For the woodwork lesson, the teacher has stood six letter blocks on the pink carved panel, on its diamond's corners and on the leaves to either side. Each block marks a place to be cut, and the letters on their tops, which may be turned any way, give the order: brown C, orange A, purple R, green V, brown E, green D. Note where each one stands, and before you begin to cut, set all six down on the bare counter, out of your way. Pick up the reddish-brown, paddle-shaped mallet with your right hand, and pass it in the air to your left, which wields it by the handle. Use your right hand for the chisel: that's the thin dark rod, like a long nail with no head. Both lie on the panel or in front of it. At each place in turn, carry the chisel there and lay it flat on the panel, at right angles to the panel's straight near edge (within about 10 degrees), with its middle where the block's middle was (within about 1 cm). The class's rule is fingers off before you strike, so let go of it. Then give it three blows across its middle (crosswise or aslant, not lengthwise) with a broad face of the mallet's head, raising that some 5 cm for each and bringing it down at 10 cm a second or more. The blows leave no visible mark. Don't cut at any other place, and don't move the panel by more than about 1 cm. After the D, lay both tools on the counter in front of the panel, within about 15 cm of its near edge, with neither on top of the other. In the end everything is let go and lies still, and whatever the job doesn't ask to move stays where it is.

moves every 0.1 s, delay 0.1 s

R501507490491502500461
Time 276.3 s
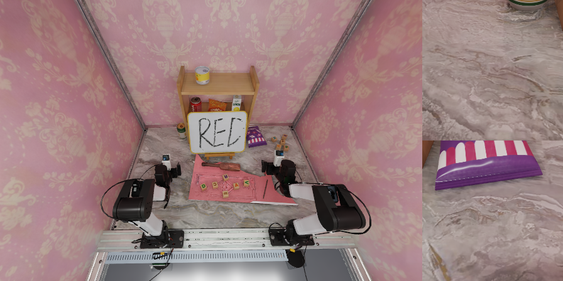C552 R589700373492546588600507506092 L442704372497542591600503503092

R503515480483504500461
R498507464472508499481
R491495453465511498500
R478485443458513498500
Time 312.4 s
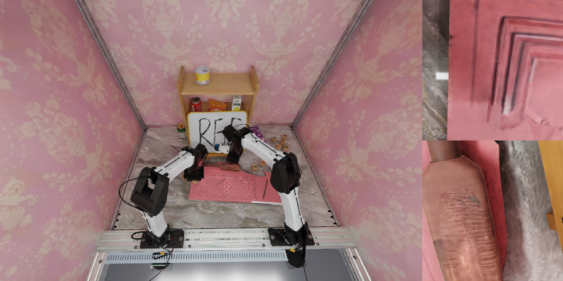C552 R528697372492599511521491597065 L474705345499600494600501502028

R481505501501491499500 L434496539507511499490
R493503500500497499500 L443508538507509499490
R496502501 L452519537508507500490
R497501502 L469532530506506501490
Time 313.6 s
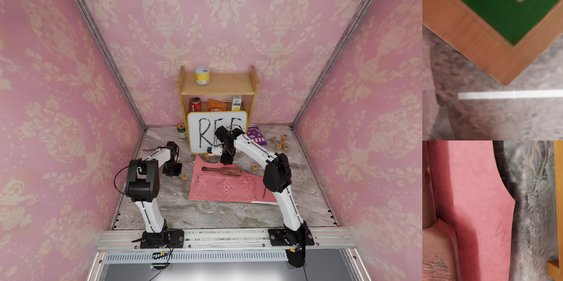C552 R523698373491599511514490599065 L448719357501600496600499497028

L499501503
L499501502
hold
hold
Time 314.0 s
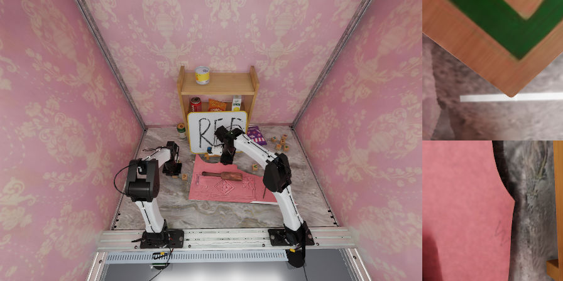C552 R523698373491599511514490599065 L448719358500600497600500497028

hold
hold
R501502493499501499500 L500499498499500500526
R501504487498501498500 L500498496499500500526
R503508470495502496500 L500489493497500500519
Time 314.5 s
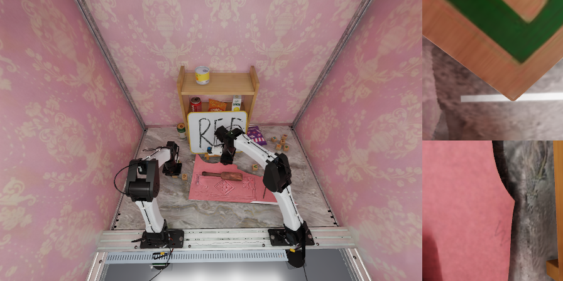C552 R523699372492599510513491599065 L447719358500600497600500497053

R504510455492502495500 L500481489496500500500
R502511455494502497500 L500465491496500500500
R499507464498502500500 L500450498
R497511481501502502500 L501449507504500499500
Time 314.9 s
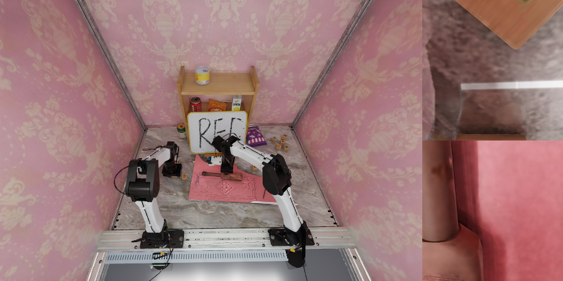C552 R525708357502600499511501599065 L447715355500600492600500497053

R497518493502502503500 L501456508506500499500
R498517499502503503500 L501472502504500499500
R500516499502503502500 L500482499
R500509499501502502500 L501486499
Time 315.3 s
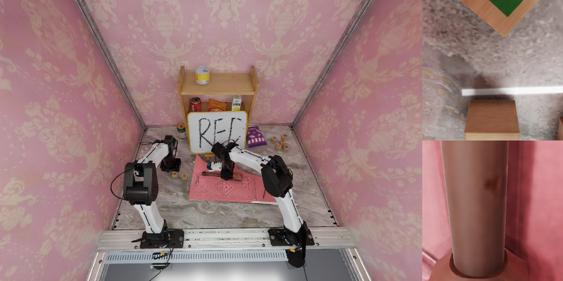C552 R525714355502600499512501599065 L447707358500600496600500496053

R502506497 L501486500
R501502497 L501486501
R502501497 L501486501
R501499498 L501487502
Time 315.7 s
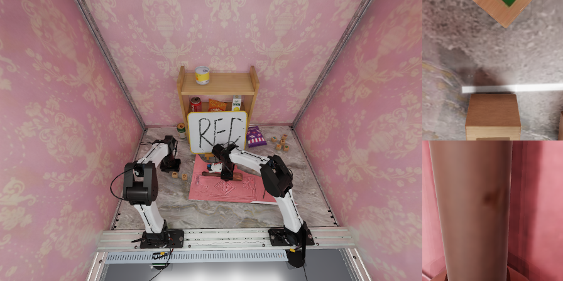C552 R526716355502600500512500599065 L447707357500600495600500497053

R501498498 L501490503
R501498498 L501495502
R502498497
R501497498
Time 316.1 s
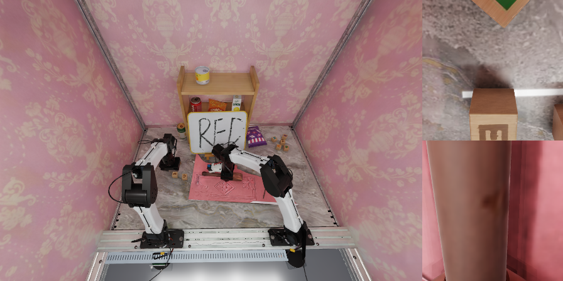C552 R526716355502600500512500599065 L447703358500600498600500497053

R501497498
R501497498
R501498498
R501498499
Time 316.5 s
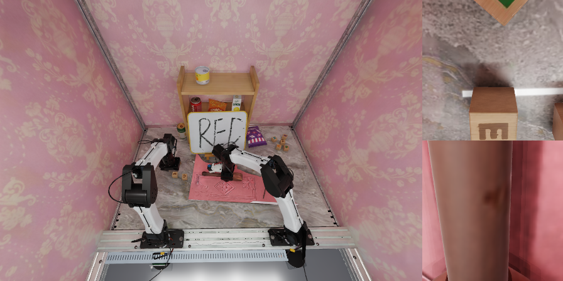C552 R526716355501600500513500599065 L447703358500600498600500497053

R500498499
R500498500
R500498500
R500498500
R500498500
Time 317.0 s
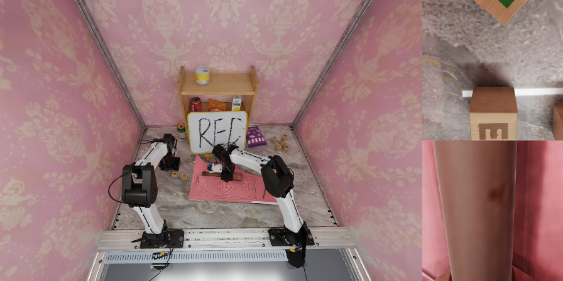C552 R526716354501600500513500599065 L447703358500600498600500497053

R500498500
R500498500
R500498500
hold
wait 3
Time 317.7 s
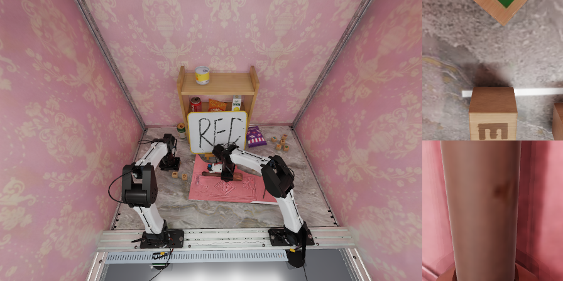C552 R526716354501600499513501599065 L447703358500600498600500497053

R500499501500500499460
R500500501500500499460
R500500502500500500460
R500500502500500500460
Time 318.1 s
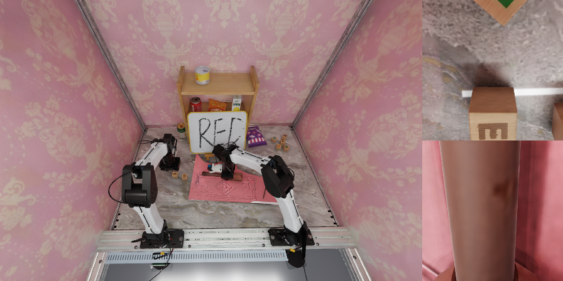C552 R526716354501600499513501599045 L447703358500600498600500497053

R499499502500500500460
R499500501500500500460
hold
hold
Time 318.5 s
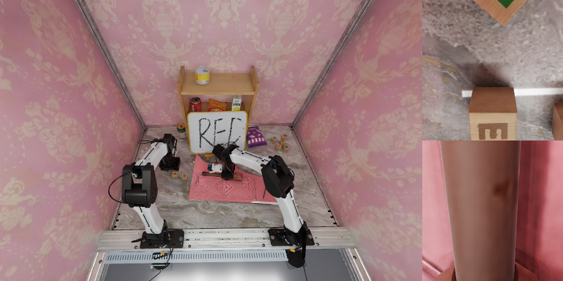C552 R526716354501600499513501599045 L447703358500600498600500497053

R500499500500500499490
R502498498
R503486501502498498490
R504474505505497498490
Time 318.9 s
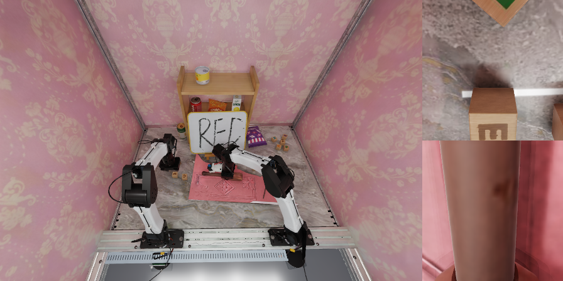C552 R526715354501600499513501599045 L447703358500600498600500497053

R498458513519489501490 L513500508505494493500
R493446521533481504490 L526498517510488486500
R488438518547472508490 L549490523515482473500
R482437517555467511490 L566481526519477464500
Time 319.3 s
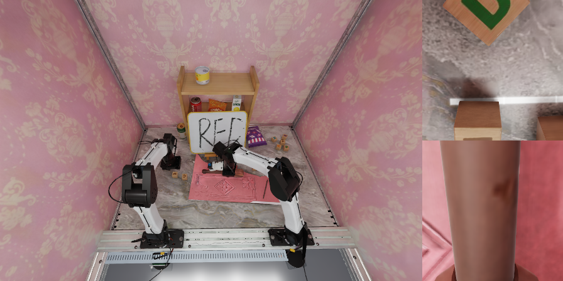C552 R527705356500599514504486599045 L451704361507600503600493503053

R481440513558465516490 L581466521519478455500
R478438515559465522490 L588454517518480450500
R479431512558466531490 L586445507513485447500
R477421509558466538490 L583439498509490445500
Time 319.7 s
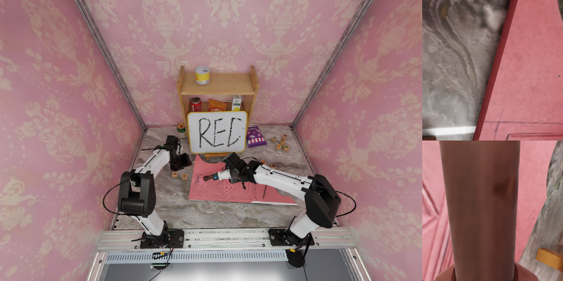C552 R528693351471579554474439575045 L475697364546585525584449520053

R479415504555466545490 L577435483503497446500
R485410500553467551490 L572431473500503447500
R492416496547470552490 L563430459497511450500
R498420490542471552490 L555430449495516453500
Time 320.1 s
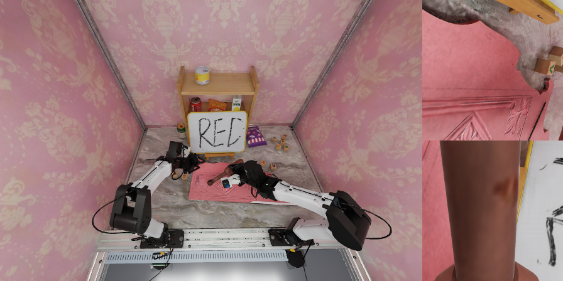C552 R527685351441550563481415550045 L493685358576559528554419523053

R502439492533478543490 L543436440493521459500
R505459495524484535490 L534441435492524464500
R503468495518489526490 L523456445495520474500
R499470493514492518490 L515471456497516483500
